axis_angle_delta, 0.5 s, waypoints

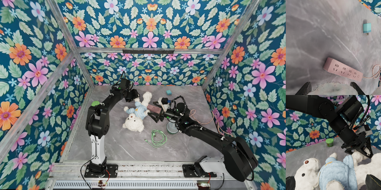R 305 -9 257, 41 91 -9, 90 -42 -10, 93. L 493 98 136, 40 -53 -74, 8 -79 61, 52. Camera -101 55 881, 64 -1 -77, 0 -100 1

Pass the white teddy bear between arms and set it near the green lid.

right position: -3.0 -8.0 -2.0; rotation: -0.55 0.83 0.02 7.6; gripper: 9.4
left position: 1.0 5.0 0.0; rotation: 0.12 0.05 0.99 6.1; gripper: 1.1
